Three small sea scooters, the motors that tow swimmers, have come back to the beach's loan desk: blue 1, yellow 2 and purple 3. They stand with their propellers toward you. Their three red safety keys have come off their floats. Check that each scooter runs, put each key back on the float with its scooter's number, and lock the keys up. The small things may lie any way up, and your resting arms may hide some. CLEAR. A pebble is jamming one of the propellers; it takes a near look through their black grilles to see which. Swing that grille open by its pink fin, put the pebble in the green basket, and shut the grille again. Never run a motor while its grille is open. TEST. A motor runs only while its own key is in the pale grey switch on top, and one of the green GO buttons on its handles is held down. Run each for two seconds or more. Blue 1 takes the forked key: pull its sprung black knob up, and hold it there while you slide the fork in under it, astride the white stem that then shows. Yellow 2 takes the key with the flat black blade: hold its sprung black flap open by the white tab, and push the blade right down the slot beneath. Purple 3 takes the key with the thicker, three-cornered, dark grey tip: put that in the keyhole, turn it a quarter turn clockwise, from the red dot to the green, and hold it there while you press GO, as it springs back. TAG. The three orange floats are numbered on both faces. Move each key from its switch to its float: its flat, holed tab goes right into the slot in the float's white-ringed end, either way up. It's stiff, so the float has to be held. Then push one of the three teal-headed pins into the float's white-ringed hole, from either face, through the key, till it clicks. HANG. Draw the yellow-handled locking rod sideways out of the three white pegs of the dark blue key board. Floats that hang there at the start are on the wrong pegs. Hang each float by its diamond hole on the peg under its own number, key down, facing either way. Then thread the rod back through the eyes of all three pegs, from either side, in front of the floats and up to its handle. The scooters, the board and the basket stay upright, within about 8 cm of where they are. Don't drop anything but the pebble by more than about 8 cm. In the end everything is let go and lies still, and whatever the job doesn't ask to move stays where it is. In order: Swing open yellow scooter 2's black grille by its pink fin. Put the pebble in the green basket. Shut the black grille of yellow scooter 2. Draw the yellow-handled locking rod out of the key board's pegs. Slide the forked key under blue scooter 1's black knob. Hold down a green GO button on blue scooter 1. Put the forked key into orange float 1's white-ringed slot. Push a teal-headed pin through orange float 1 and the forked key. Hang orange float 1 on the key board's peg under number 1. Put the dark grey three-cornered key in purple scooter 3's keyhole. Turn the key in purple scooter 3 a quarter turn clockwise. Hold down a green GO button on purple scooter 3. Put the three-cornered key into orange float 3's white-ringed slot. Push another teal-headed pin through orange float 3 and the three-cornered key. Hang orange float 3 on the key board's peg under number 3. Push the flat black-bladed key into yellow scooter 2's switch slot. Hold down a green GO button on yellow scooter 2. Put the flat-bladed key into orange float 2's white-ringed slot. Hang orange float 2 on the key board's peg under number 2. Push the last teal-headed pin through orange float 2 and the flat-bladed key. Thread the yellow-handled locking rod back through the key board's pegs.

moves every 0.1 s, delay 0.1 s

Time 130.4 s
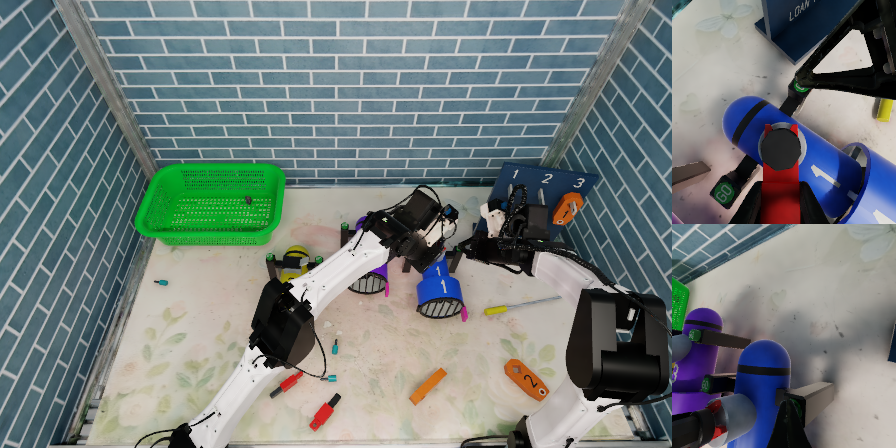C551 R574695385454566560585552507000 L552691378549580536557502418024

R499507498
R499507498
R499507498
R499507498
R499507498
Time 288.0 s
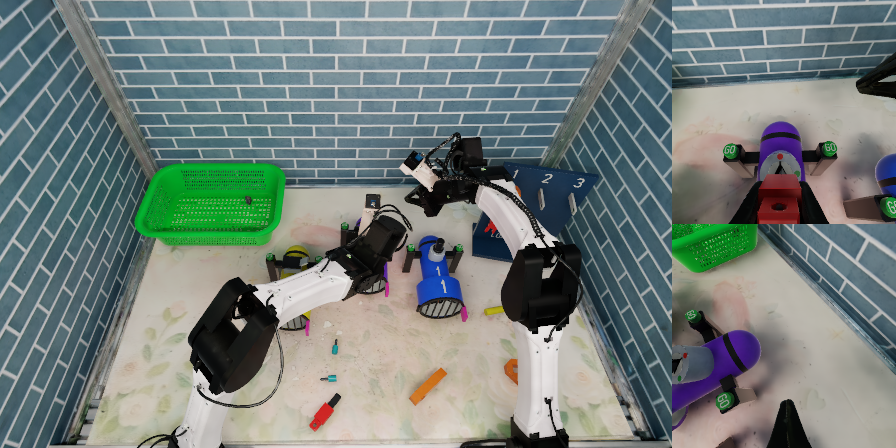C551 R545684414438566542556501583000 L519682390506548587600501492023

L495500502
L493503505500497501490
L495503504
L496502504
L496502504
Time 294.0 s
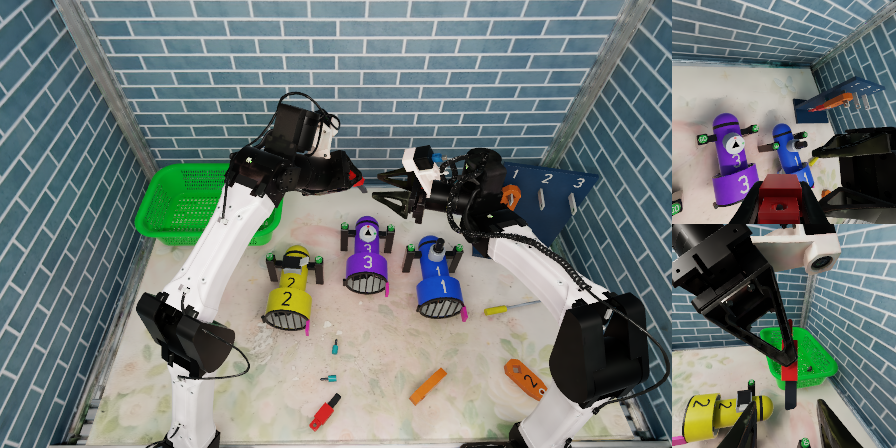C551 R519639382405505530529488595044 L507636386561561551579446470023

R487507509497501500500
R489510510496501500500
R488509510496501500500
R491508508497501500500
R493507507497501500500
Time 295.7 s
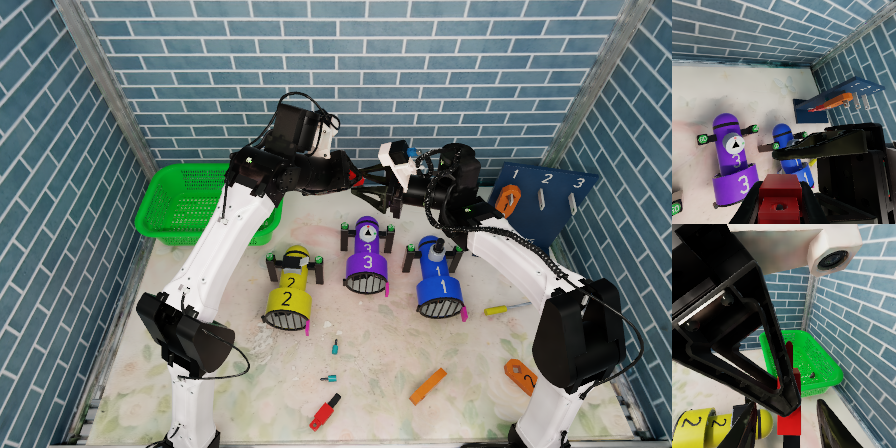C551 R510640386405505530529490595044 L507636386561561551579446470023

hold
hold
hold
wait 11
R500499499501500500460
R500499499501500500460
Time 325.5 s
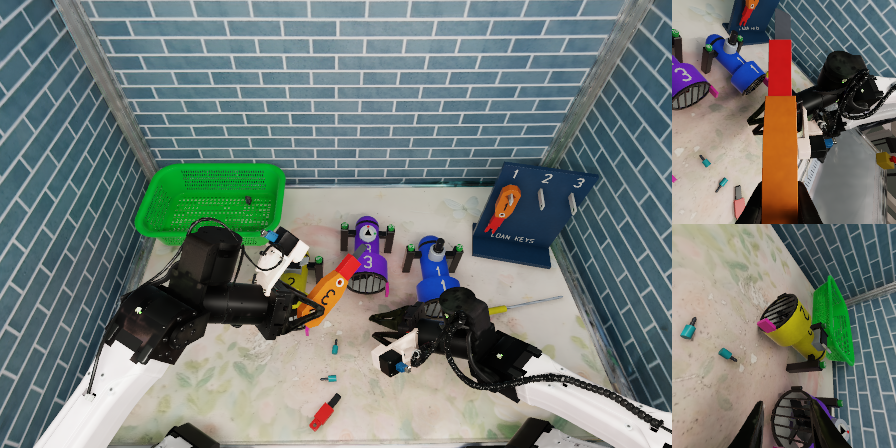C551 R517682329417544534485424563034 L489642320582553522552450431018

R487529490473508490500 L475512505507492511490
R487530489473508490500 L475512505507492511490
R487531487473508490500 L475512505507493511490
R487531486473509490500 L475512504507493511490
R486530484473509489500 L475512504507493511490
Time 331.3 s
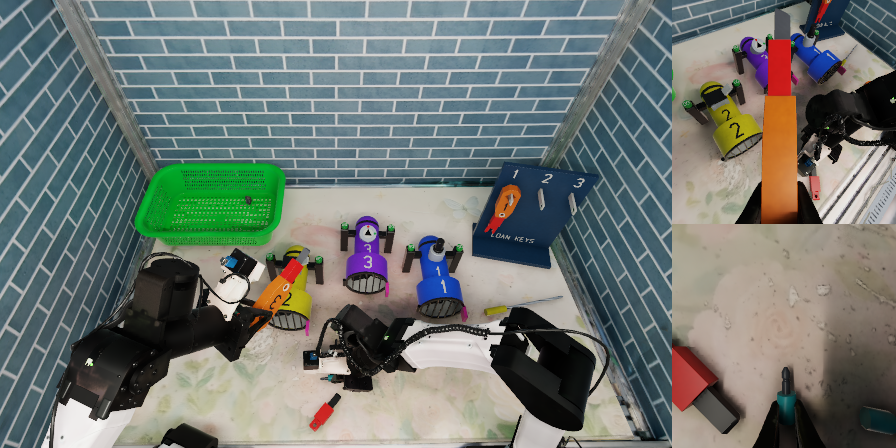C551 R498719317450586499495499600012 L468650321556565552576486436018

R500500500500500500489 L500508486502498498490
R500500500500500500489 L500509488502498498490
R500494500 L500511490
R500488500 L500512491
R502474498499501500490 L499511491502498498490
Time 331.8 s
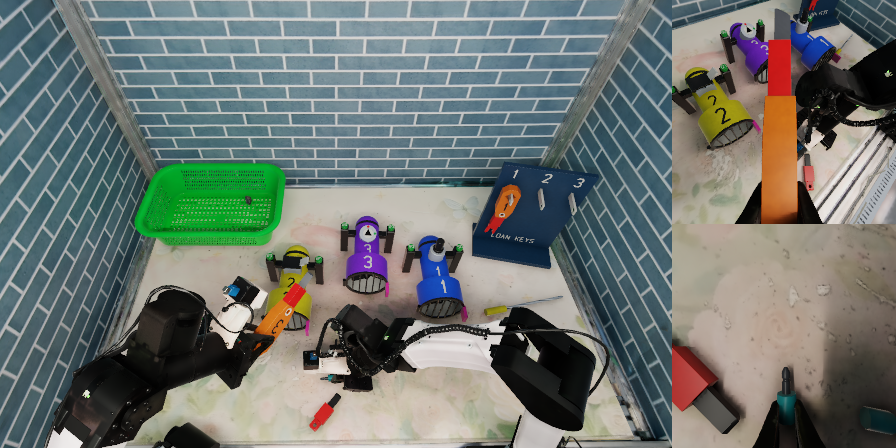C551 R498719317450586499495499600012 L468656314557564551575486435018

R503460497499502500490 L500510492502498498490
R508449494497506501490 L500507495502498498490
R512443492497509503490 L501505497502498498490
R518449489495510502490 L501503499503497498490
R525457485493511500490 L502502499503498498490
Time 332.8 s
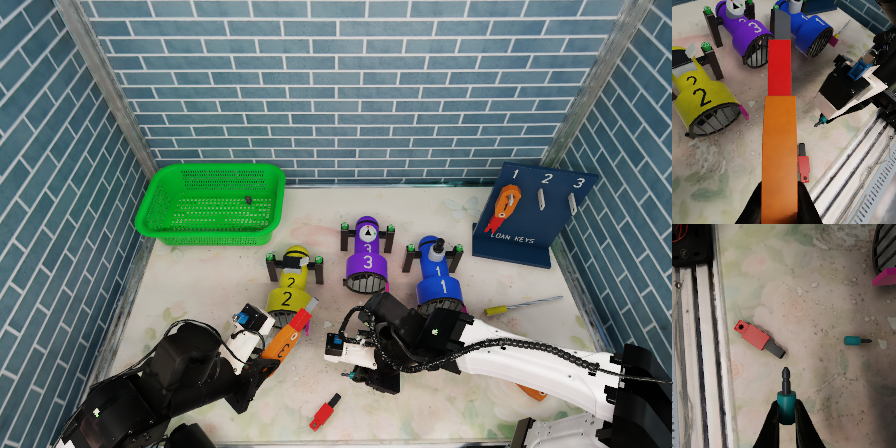C551 R510694310448586500514509599012 L470665308557565550574485434018

R531474482490515497490 L506497504502497497490
R527465484488518498490 L509497504502498498490
R521459488487521498490 L512495505502498498490
R512466493490517499490 L510495506502498498490
R503462499490517501490 L511495507502497498490
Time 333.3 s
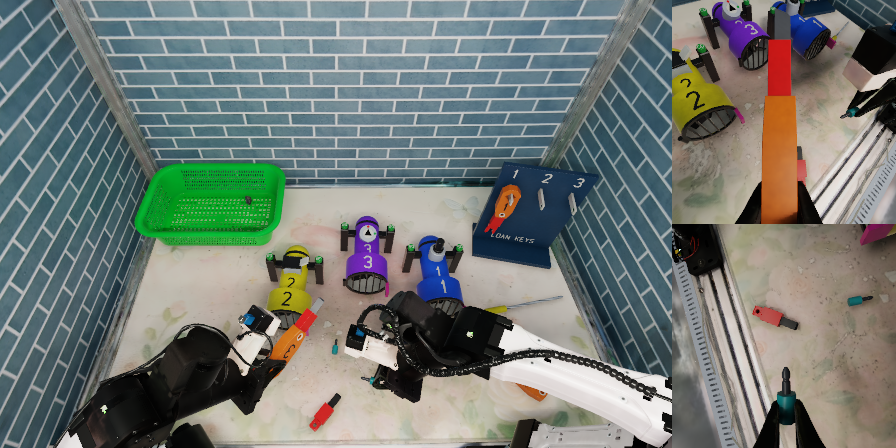C551 R518683304451587499533520592012 L473666308558565549573485434018

R497461503490518500490 L512494508503497497490
R493460505491516501490 L512494507503497498490
R488460508490517501490 L514495507502497498490
R490465507489517499490 L513494507502497498490
R489467507489516499490 L513493507502497497490
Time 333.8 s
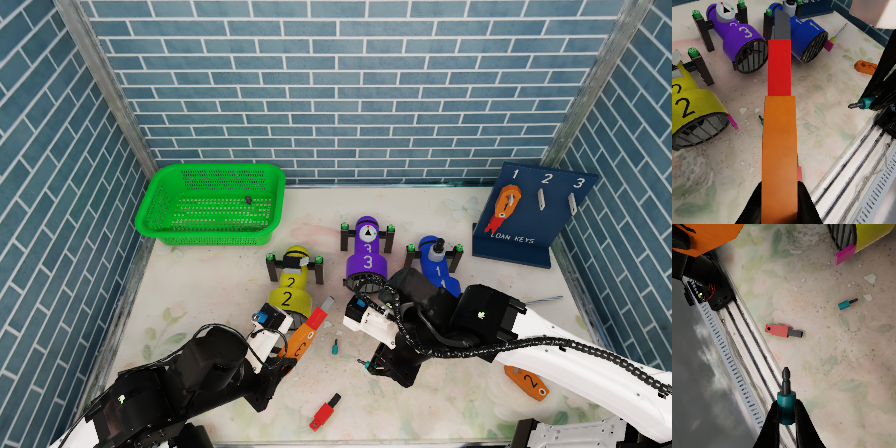C551 R515670306449586500550530581012 L478666309558565549574484434018

R494475504492512500490 L509492506503497497490
R497480502493510499490 L510492505503497497490
R498482502494509499490 L511492505503497497490
R495479504494509500490 L512493505502497498490
R495481504495508501490 L511493505502497498490
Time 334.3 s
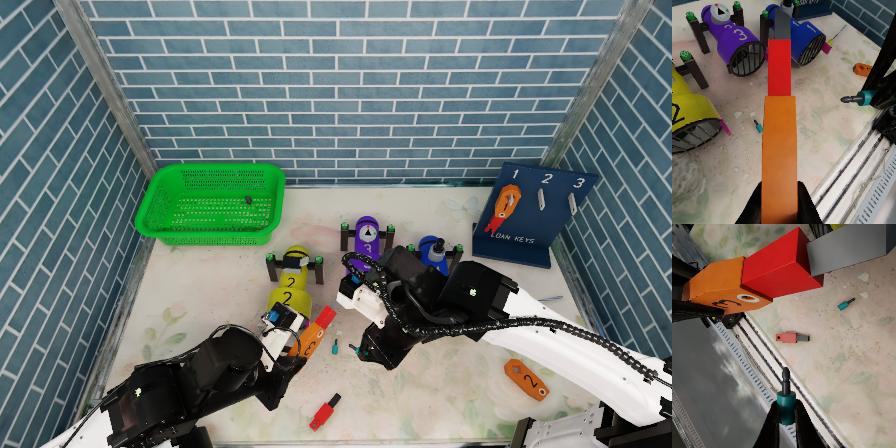C551 R510661309450586499562537569012 L482667309557565550574484435018

R498485502497506501490 L507492505503497497490
R498489502498504500490 L507490504503497496490
R497491504 L508490504503498496490
R495492506 L510492503503498497490
R494493506500501501490 L511493503503498498490
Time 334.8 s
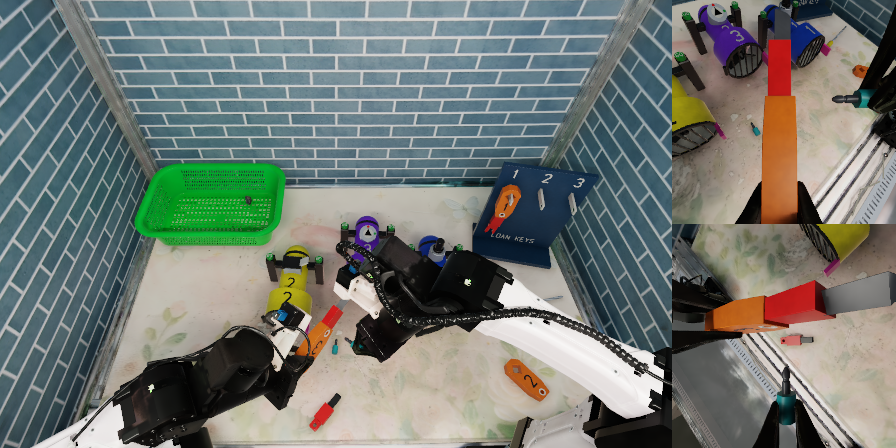C551 R508659310450587499566538564012 L485667310557565550575484435018

R495492506 L511493503503498498490
R496491505 L507492504503497497490
R498491504 L504491504503497497490
R500491503 L502490504503498497490
R500491503 L501491503502498497490
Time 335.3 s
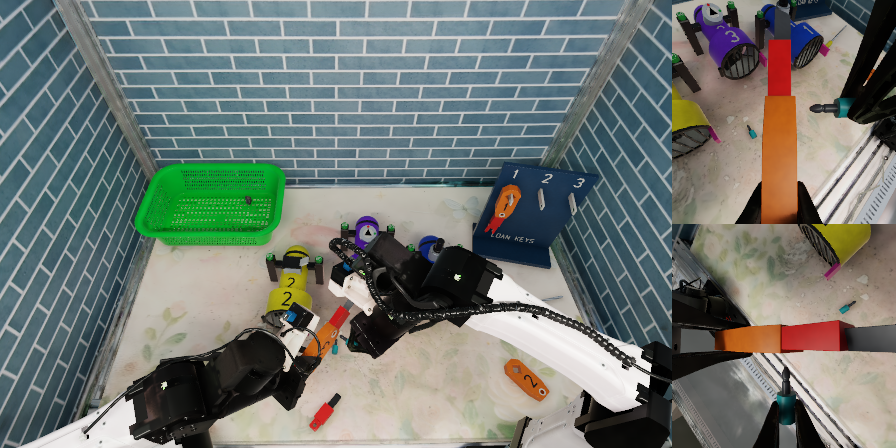C551 R507659311451587499566538564012 L487668310557565550575485435018

R500491502 L501491503502498497490
R500491502 L502491502502499498490
R500493501 L501492502502499498490
R501496501 L501493502
L501493501
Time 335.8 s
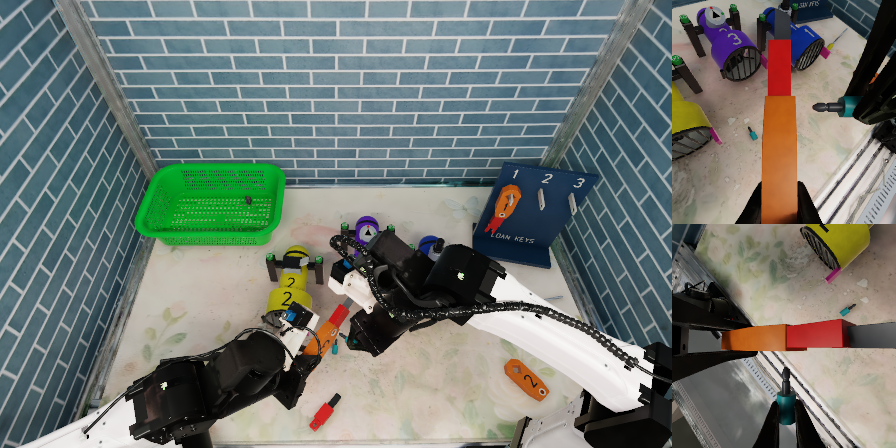C551 R506658311450587499566539564012 L487667310557564552575485436018

L501494500
L501495500
L500498500
hold
hold
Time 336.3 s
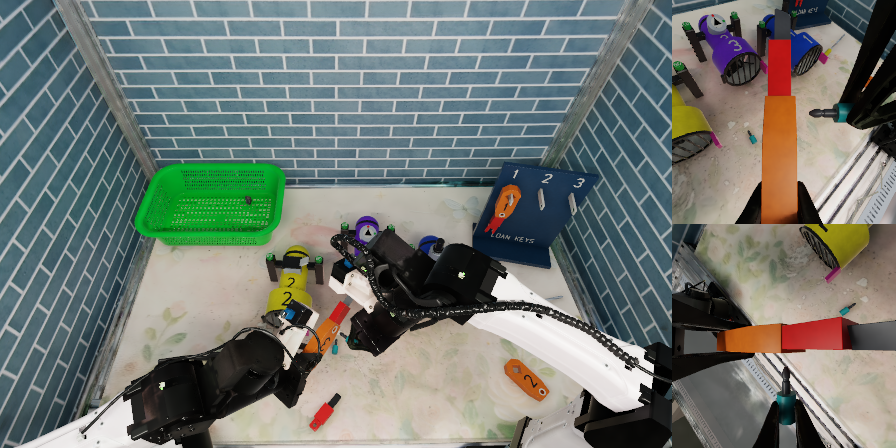C551 R507657311450587499566539564012 L488666310558563552575484436018

hold
R498500501501500502490
R497500502
R495501503502501503490
R495502504503501504490
R496502503502501503490
R498502502
hold
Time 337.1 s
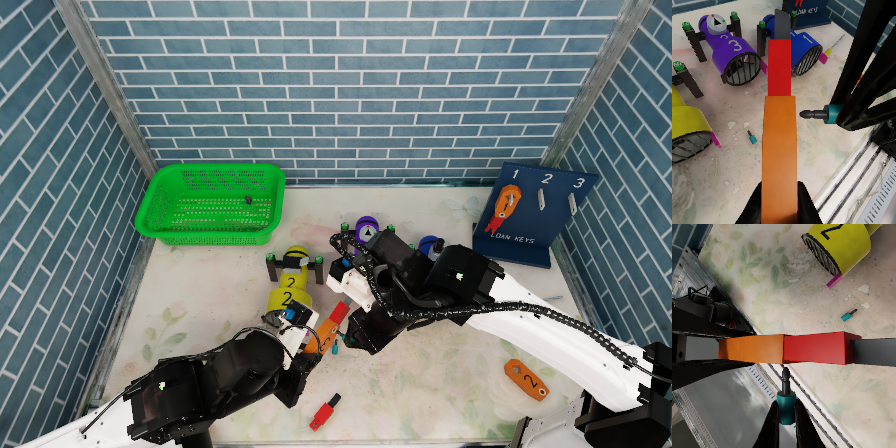C551 R505658312448585500565540565012 L488666310558563552575484436018

hold
hold
hold
hold
hold
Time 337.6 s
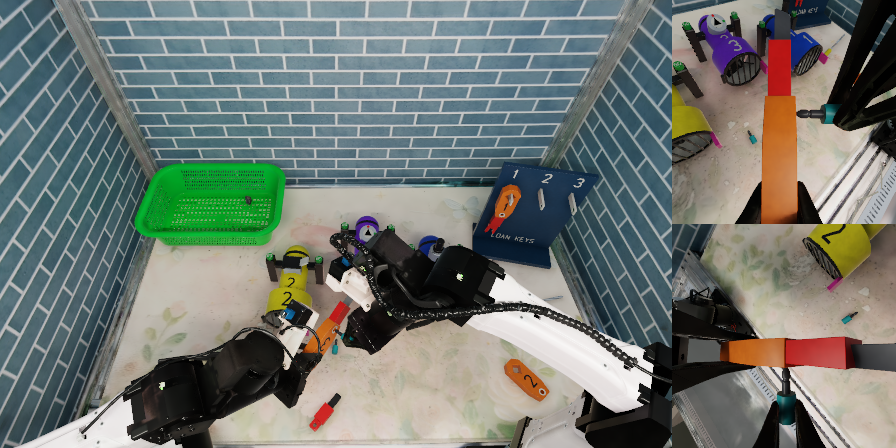C551 R505658312447585501565540565012 L488666310558563552575484436018

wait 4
R500501501
R499501503
R498501503
R497501504
R496501504
R495501505
R495501505
R495501504
R495501504
R495501504
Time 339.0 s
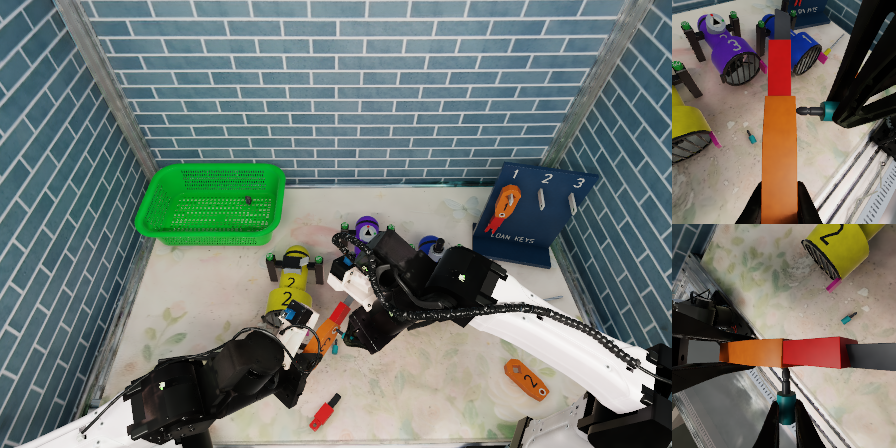C551 R505658312446584501565540564012 L488666310558563552575484436018

R495501504
R497499503
R499499502
hold
hold
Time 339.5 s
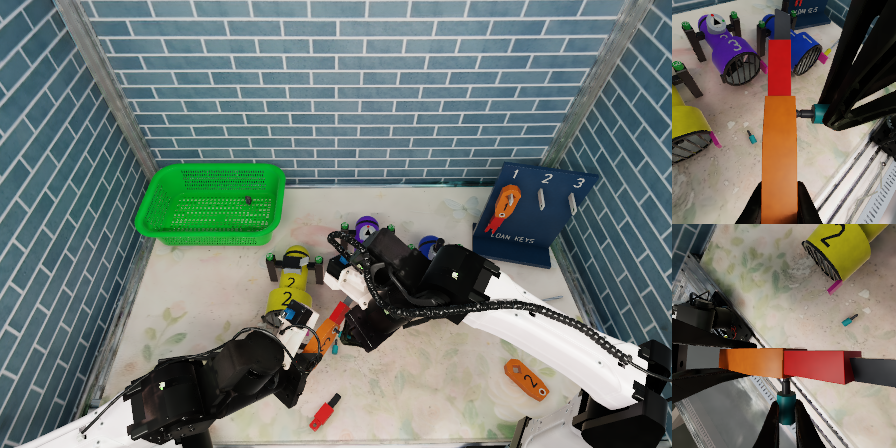C551 R504658313447585501565540564012 L488666310558563552575484436018

hold
R497498505502501501490 L504499497500502499490
R493498508503501502490 L507497494499504498490
R488497513504502503490 L509495493499506497490
R483497517504502504490 L510494491499507496490
R484497517504501504490 L510494492499507496490
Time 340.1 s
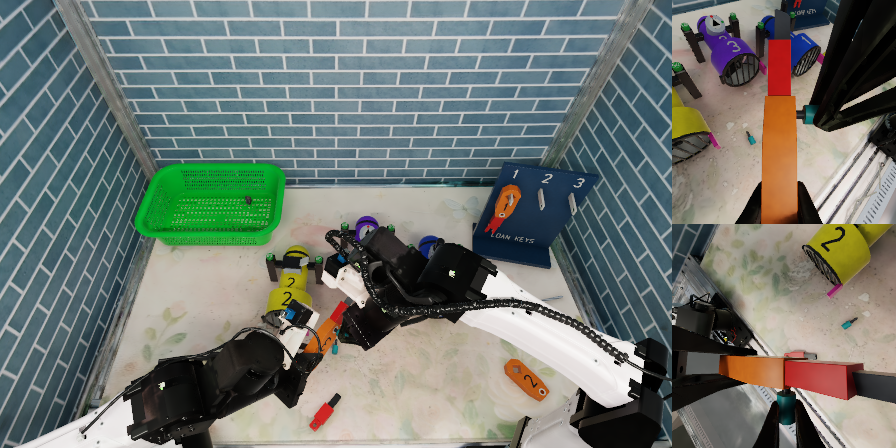C551 R502658314446584502565540564012 L488665310559562552575483436018

R485497515504501504490 L509495493499506497490
R484494518506502506490 L514492488499509495490
R482493521507502507490 L518489484499512493490
R479490524509503509490 L522486481498515492490
R477488527511503510490 L525484477498517490490
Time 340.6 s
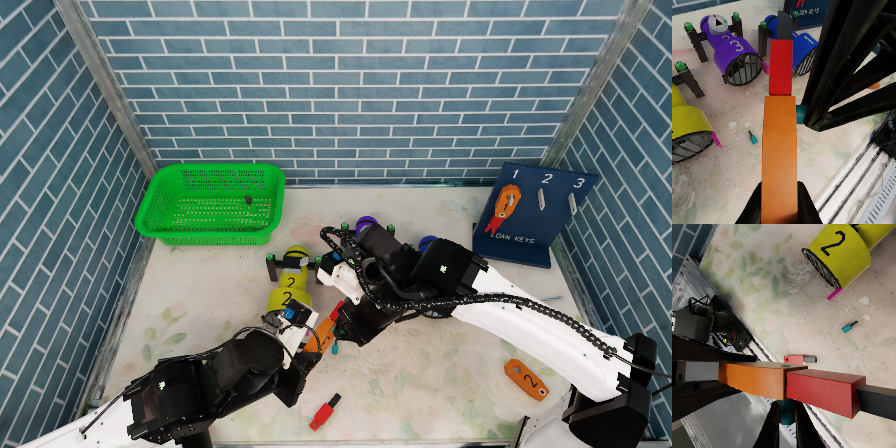C551 R501659316447585501565540564012 L488666311557563553576484437018

R477488527511503510490 L525484477498517490490
R477488527511503510490 L525484477498517490490
R481491521508503508490 L520488483499513492490
R484492516507502507490 L516490487499510494490
R486494512505501506490 L513492490499508495490
R487494511505501506490 L512493491499508495490
R489495509504501505490 L509494493499506496490
R490496506503501504490 L507495495500505497490
R492497504502500503490 L506497496500503498490
R494498502501500503490 L503498498500502499490
R496499500500500502490 L501499500500500500490
R497500498500500501490 L500500501
R497500499
R497500499
R497500499
R497500499
R497500500
R497500500
R497500500
R498500500
R498500501
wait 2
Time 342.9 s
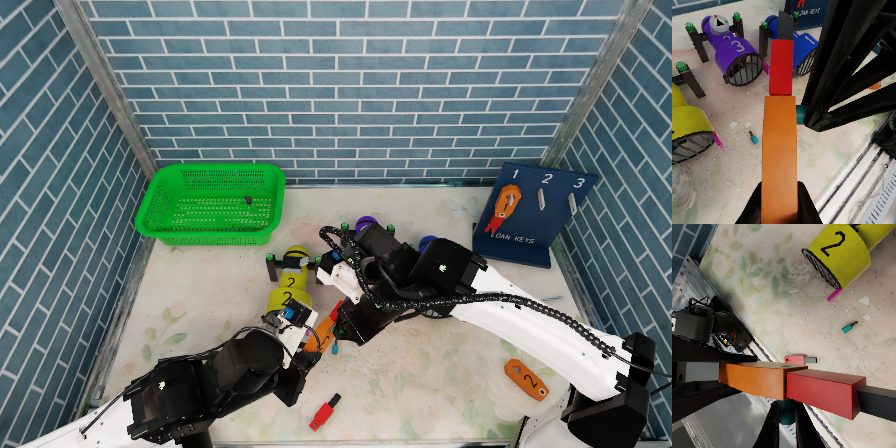C551 R501659316447585501565540564012 L488666311557563553576484437018

R499501500500500501540
R499501500500500501540
R500501500500500500540
R502502498499500499523
R503502498499500499517
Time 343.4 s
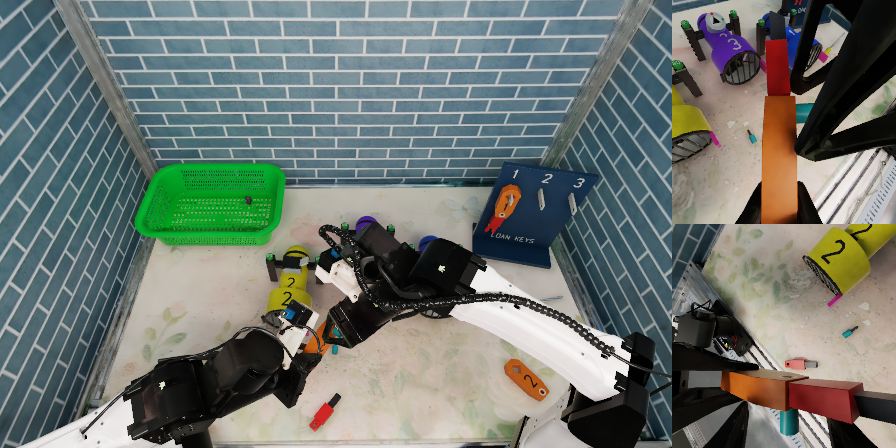C551 R500658317445584502565541564061 L488666310558563552575484436018

R504502497498499498506 L499499502
R504502497 L499499502
R504502496 L499499502
R503501496 L499500502
R502501497
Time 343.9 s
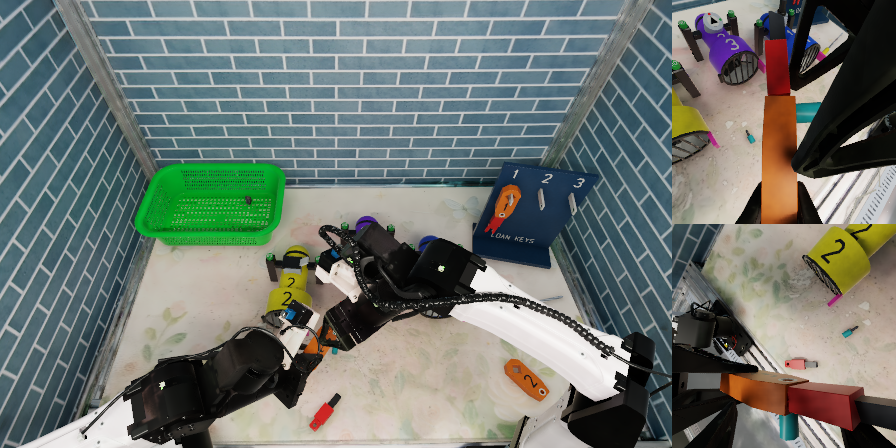C551 R500659317446584502565540564072 L488666310559563551574484435018

R502500497
R507490499
R512481501500500500500
R520472498503499501500 L500497497498501501490
R527469494505499500500 L501493493496503501490
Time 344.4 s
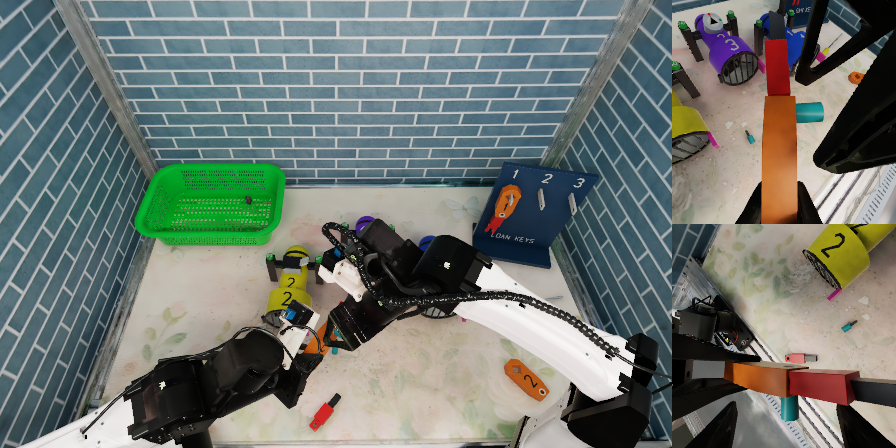C551 R502656316446584501565540564072 L488666310559563551574484435018

R535473484508496499500 L503488486492507501490
R540472477512494500500 L504483481489510500490
R540475476514493500500 L505483479488512501490
R542485476515492498500 L506489477486513502490
R541496477516491496500 L508494475484514504490
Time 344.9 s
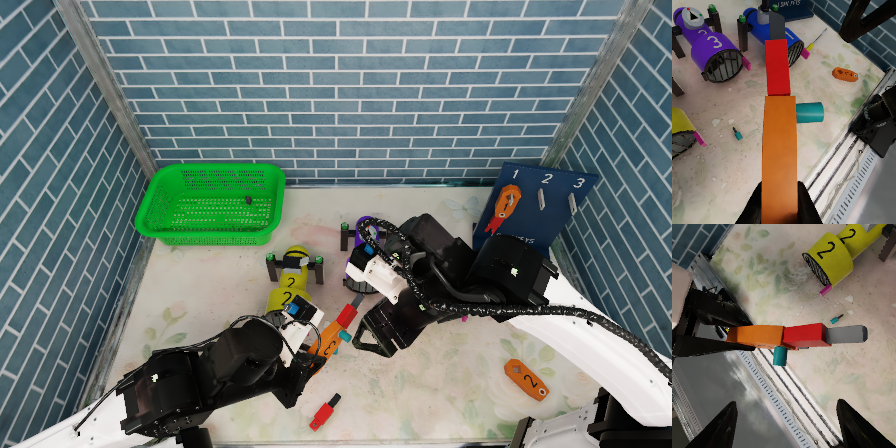C551 R514645310444583507560535572072 L490661307563566542569477431018

R538502481515491495500 L508497477484513504490
R539505483517490495500 L511498477483514504490
R540506484520489495500 L514498477481515504490
R532508489516491495500 L512498480484512503490
R531511492518491495500 L515499480483513502490
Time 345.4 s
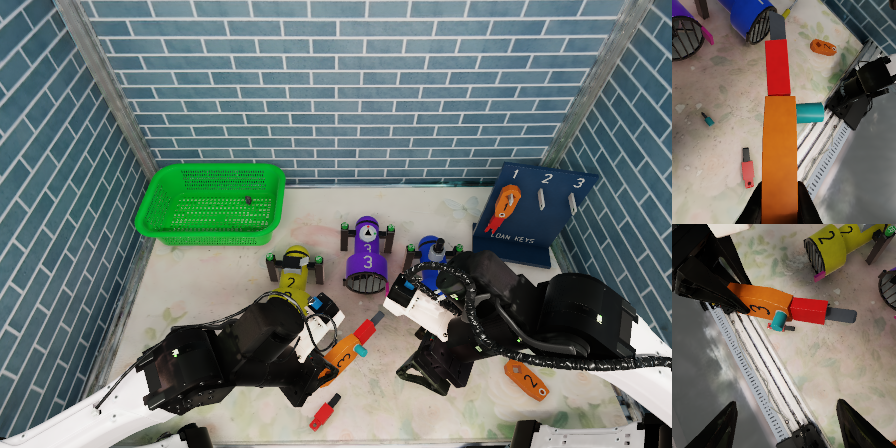C551 R529645300446583514550518585072 L496660302563575520561468428018

R530515495519490494500 L518500480481514502490
R530523496522487492500 L525501482478515502490
R528521499524486493500 L529503483476516502490
R522522503524486494500 L531505483475516501490
R516524506524486494500 L531506485474516500490
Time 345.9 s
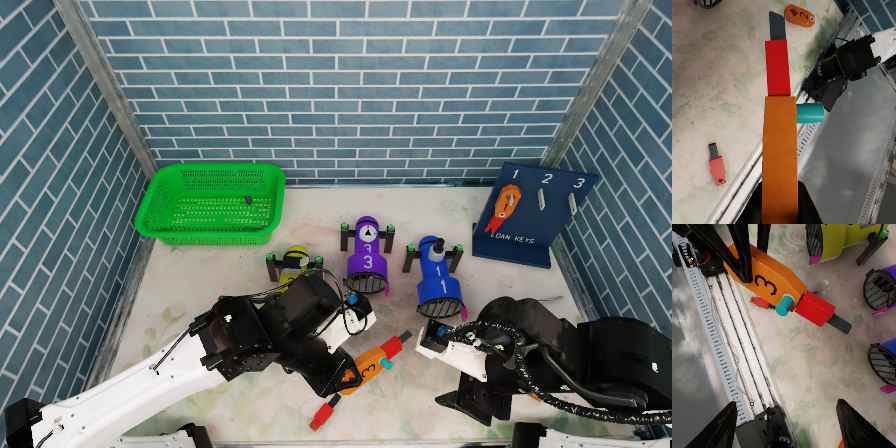C551 R541652295450583523535495594072 L506663299560580493553454428018

R509527509524486494500 L533509487473515498490
R504528511524485494500 L534512489473514498490
R500517511518490496500 L523505489479511497490
R495516512517490496500 L523506491481510496490
R492516511516490497500 L522505494481508495490
